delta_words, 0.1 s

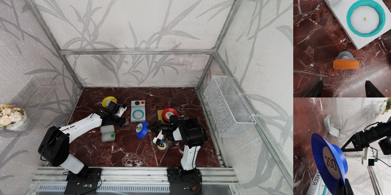R 4 803 380, -99 8 10, -8 -100 3, 3. L -194 811 439, 22 90 39, 86 0 -50, 63. Camera 905, -1 78 63, 100 1 0

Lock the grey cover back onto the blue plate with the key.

R right 0 tipaway 0 close 3 L right 13 down 14 away 15 tipaway 0 open 1
